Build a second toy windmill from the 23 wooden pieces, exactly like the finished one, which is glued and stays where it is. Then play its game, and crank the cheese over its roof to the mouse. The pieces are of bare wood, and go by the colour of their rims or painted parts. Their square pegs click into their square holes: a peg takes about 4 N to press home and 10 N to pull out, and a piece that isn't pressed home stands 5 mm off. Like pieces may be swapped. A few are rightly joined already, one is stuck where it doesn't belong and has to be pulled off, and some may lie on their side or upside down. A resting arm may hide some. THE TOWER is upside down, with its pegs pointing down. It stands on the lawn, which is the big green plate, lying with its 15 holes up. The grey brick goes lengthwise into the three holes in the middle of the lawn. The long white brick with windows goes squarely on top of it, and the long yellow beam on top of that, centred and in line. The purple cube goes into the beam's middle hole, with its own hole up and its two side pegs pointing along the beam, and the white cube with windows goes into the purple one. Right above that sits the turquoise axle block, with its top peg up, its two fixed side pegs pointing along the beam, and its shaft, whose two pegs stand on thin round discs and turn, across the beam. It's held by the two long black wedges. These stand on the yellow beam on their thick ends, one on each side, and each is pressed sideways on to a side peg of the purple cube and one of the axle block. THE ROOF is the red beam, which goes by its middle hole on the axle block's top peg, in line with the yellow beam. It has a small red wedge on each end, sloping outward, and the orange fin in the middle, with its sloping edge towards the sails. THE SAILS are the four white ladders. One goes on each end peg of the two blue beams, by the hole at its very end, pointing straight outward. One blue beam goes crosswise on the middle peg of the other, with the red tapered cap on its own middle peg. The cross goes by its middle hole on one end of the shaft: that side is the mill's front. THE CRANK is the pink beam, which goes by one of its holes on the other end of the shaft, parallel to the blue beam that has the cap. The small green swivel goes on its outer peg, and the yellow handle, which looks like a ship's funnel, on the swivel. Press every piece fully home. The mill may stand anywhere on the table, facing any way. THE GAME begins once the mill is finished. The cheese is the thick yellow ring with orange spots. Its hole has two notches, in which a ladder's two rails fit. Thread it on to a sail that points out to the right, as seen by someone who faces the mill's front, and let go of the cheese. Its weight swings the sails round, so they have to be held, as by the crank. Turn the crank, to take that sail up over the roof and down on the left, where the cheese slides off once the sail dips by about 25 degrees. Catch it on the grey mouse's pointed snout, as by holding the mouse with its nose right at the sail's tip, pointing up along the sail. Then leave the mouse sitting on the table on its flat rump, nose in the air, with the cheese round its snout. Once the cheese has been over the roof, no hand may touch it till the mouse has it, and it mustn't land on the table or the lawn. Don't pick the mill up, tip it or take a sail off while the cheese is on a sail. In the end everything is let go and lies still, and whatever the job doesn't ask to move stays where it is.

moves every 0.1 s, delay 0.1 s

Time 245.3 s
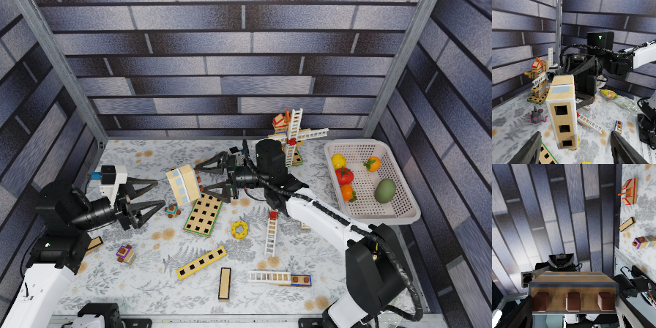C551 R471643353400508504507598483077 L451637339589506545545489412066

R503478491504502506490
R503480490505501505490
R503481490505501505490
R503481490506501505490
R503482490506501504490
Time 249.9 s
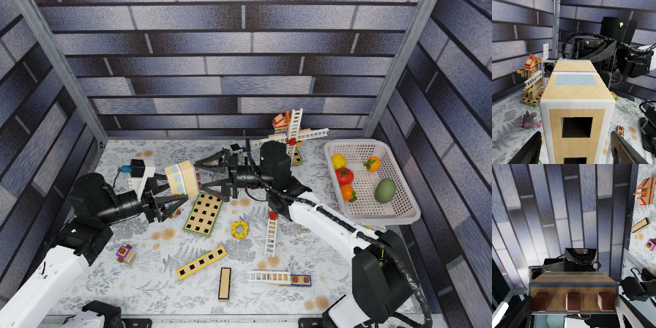C551 R472637351400502505501599488077 L463640345590508543544486411066

L499485503504498499500
L499486502503499499500
L499488502503499499500
L499488502503499499500
L499488501503499499500
L499488501503499499500
L499488501503499499500
L499488501503499499500
L499488501503499499500
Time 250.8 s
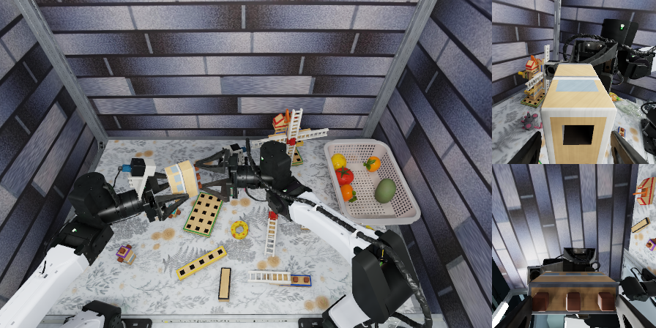C551 R472637351400502505501599488077 L463639346589507544545487411066

L499489501
L499493501
L499496501
L500499500
L500499500
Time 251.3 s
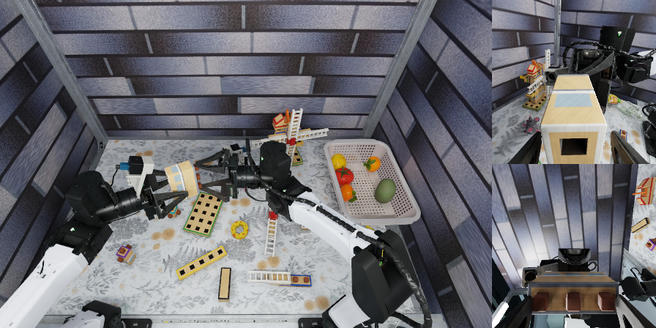C551 R472637351400502505501599487077 L463637346589506544545489411066

L500499500500500500460
L500499500500500500460
L500499500500500500460
L500499500500500500470
L500498500500500500470
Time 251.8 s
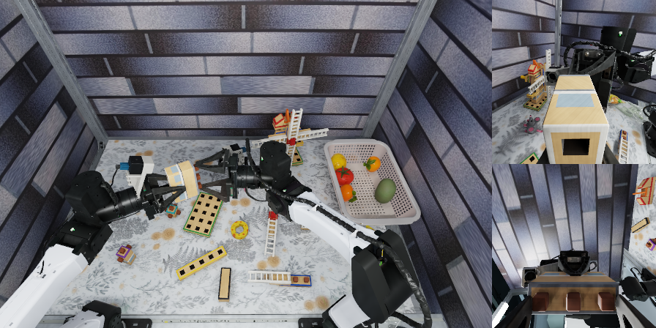C551 R472637351400502505501599487077 L463637346589506545545489412031

L500499500500500500470
hold
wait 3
R500500500499501500517
R500500500499501500517
R500500500499501500516
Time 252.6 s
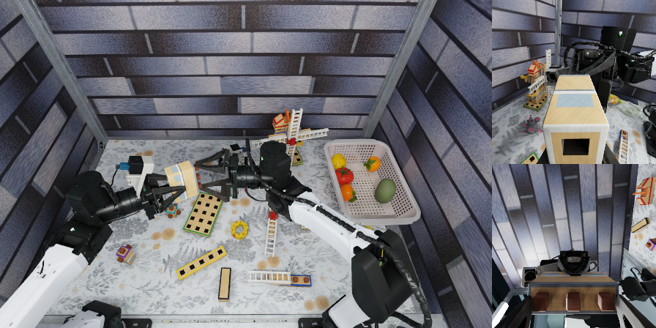C551 R472637351400501505501599488092 L463637346589506545545488412031

hold
R500502499
R500502499
R500501498
hold
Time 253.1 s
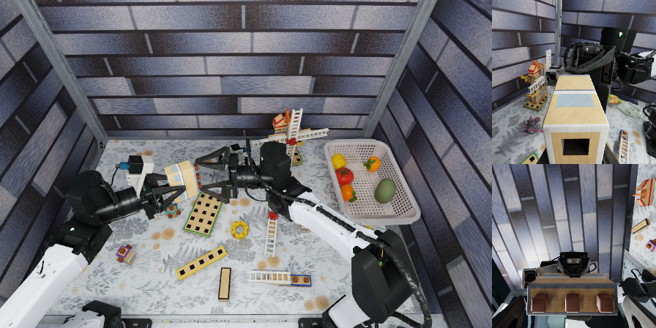C551 R472637351400502506501599487092 L463637346589506545545489412031

hold
hold
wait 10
R507499500 L500500500499500500490
R514500500 L499500499498499501490
R531500499501500499500 L499500499495498504490
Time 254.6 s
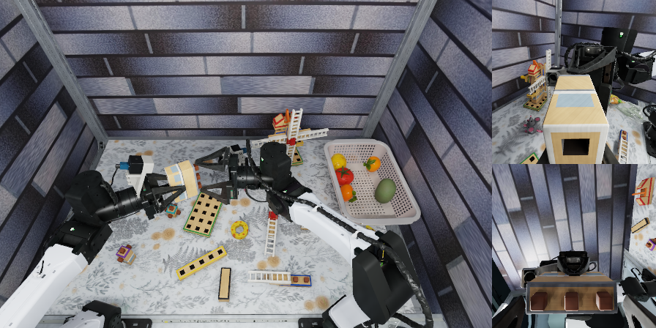C551 R473637350400502506501599486092 L463637346589506545546488412031

R544500499 L498501499493497507490
R544502498503499495500 L498503499489495510490
R535505494505498491500 L497508499486493514490
R526510492506497487500 L497516501481491517490
R524512492507498486500 L496523502478490520490
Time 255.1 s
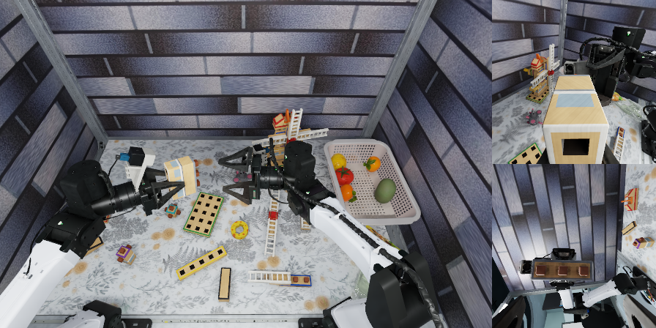C551 R487639350401509509507599488092 L463632346585519549552484416031

R527510494508498485468 L495540507472487525490
R529511493508499485468 L495555512467485530490
R531513492508499484482 L495577521462482535490
R533516490508499483500 L493592526460480538490
R537518490509499481500 L490601529461480538490
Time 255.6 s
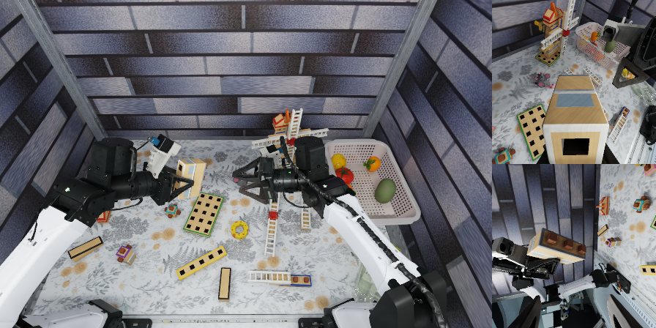C551 R498642348404526513526597496061 L467647354564562545570476433031

R541519490510500479500 L488601528463480536490
R550523488511501476500 L488591526467481533490
R557527485512501473500 L490580523470483530490
R569532482513501468500 L491566517473484527490
R578536479514501465500 L490557512474485526490
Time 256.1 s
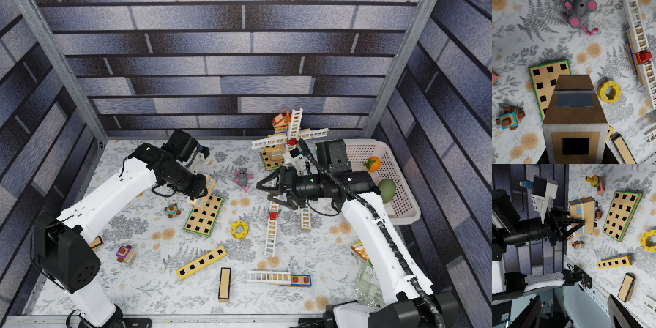C551 R518650346417550523553585506061 L468683369525595520590486458031

R584538477515500461500 L488544502477487523490
R586540475516500458500 L487534494478489521490
R583542474515499456500 L484527485482492516490
R581543476513499456500 L485523482485494513490
R569535482512499458500 L485521480488496510490
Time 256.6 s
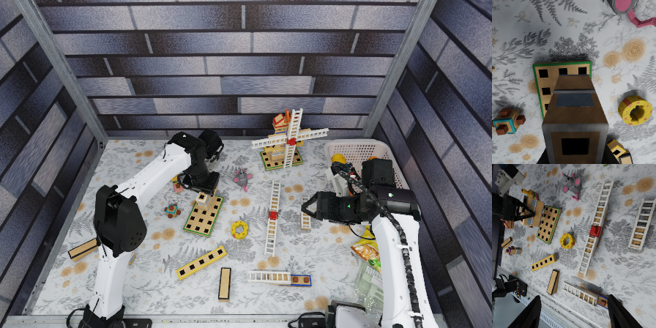C551 R551663338453576544588546514061 L468695375506600505595496470031

R559529487511499461500 L487519483490497508490
R542519494510498467500 L490516486492498506490
R532511500509499473500 L490514486493499506490
R522505505507500481500 L490514486493499506490
R515503506504501488500 L490514486493499506490
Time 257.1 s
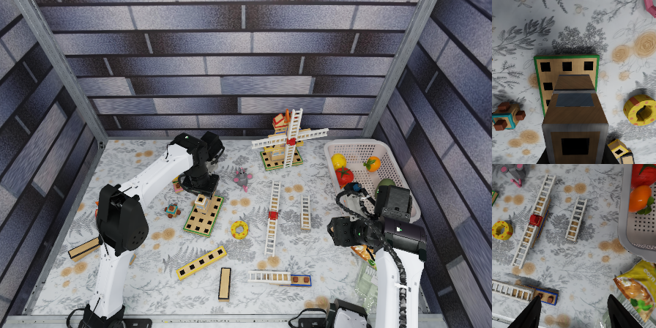C551 R566671333485582555598507517061 L467697373503600502596498472031

R509502506502500493500 L491513486493499505490
R505501505501500497500 L491513487493499505490
R502501504 L491512486493500505490
R501501503 L492512487493500505490
R500501503 L491512487493500505490
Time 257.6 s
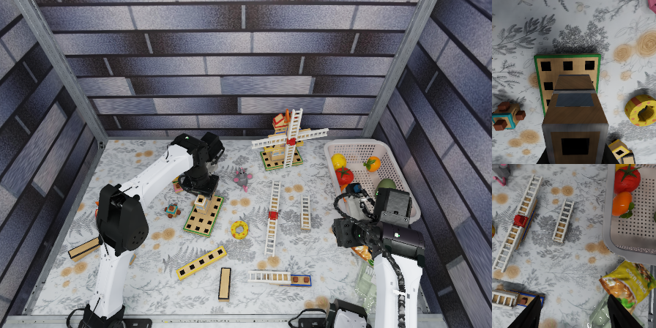C551 R568671334491582557599500516061 L467697373503600502596498472031

R500502503 L492512487493500505490
R500502503 L491512487493499505490
R500502502 L492512487493500505490
R500502502 L492512486493500505490
R500502502 L492512487493499505490
R500502502 L491512487493499505490
R500502503 L491512487493499505490
R500502503 L491512487493500505490
R499501502 L491512487493500505490
L491512487493500505490
L491512487493500505490
L491512487493500505490
L492511488494500504490
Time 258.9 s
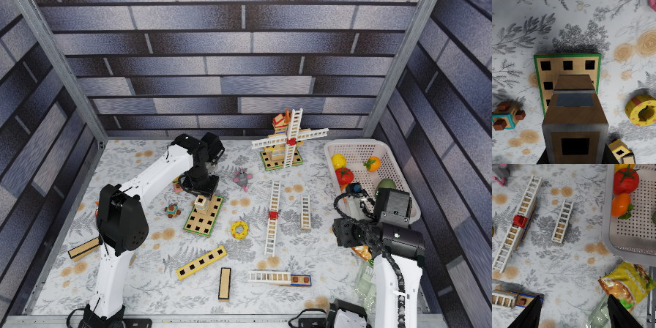C551 R569671334491582557599500516061 L467698373502600501596498472031

L494508490495500504490
L496504493496500503490
L497502496
L498501497
L499499498
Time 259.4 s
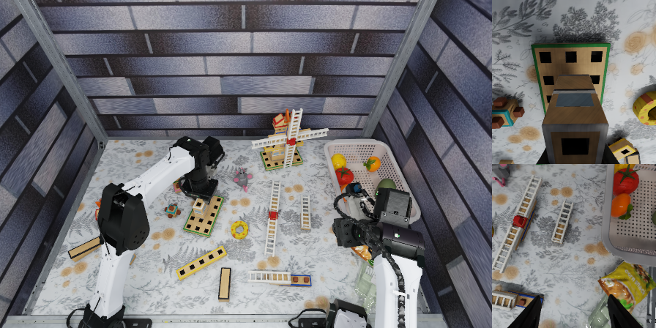C551 R569671334491582557599500516061 L465700371499600497596500472031

L499498498
L499497498
L499498499
L500498499
L500498500
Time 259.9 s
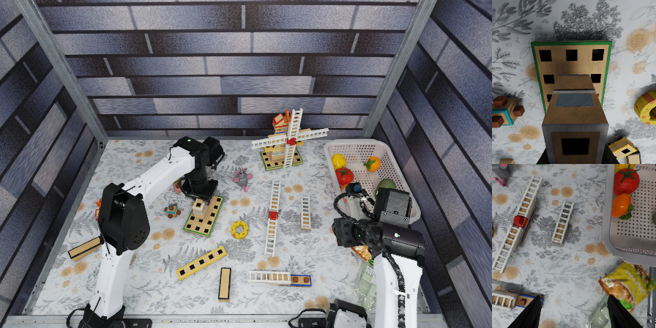C551 R568671334490582557599500517061 L465700370499600496596500472031

L500498500
L500498500
L500498500
L499500498502499499490
L497502496503499499490
L497502496503499499490
L499496499504499498490
L502491504506499496490
L501495503505499497490
L501497502505499497490
